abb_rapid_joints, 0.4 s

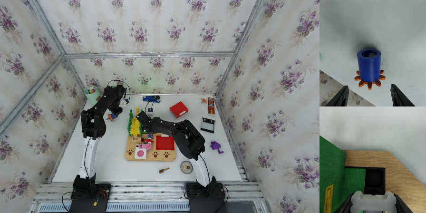R joints 45 121 83 -24 24 40, 395 -2 58, 59 2 -81, 1 -100 -2, 56. L joints -11 144 135 -81 -21 34, 489 275 80, 7 36 -93, -69 -66 -30, 61. Camera -127 -60 887, 64 -1 -77, -1 -100 0
T_ROB_R: MoveAbsJ [45.4,121.2,83.3,-24.4,23.7,39.5], vmax, fine, tool0;
T_ROB_R: g_MoveTo 55.7;
T_ROB_L: MoveAbsJ [-10.5,144.2,135.0,-80.9,-21.1,33.7], vmax, fine, tool0;
T_ROB_L: g_MoveTo 61.4;

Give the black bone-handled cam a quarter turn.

T_ROB_R: MoveAbsJ [45.9,122.6,83.9,-24.6,25.6,39.9], vmax, fine, tool0;
T_ROB_R: g_MoveTo 19.9;
T_ROB_L: MoveAbsJ [-10.4,144.2,134.5,-80.3,-21.1,33.9], vmax, fine, tool0;
T_ROB_L: g_MoveTo 62.2;
